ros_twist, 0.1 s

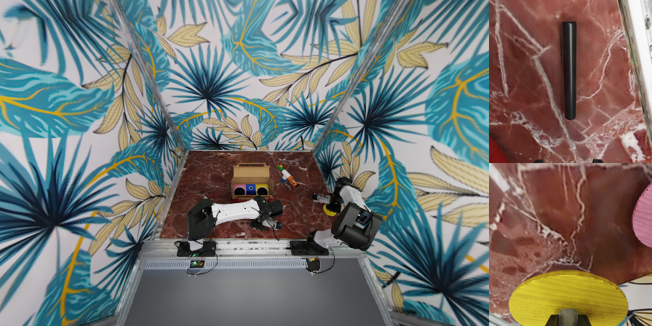R 193 -473 81, -6 -22 -97, 87 -49 6, 13. L 114 -25 96, 6 -2 -100, -94 35 -7, 30. Camera -105 62 890, 63 -2 -78, -1 -100 2

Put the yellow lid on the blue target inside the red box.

right_twist: {linear: {x: 0.181, y: 0.093, z: 0.128}, angular: {x: 0.14, y: -0.39, z: 0.20}}
right_gripper: {position: 0.007}
left_twist: {linear: {x: 0.000, y: 0.000, z: 0.000}, angular: {x: 0.00, y: 0.00, z: 0.00}}
left_gripper: {position: 0.030}
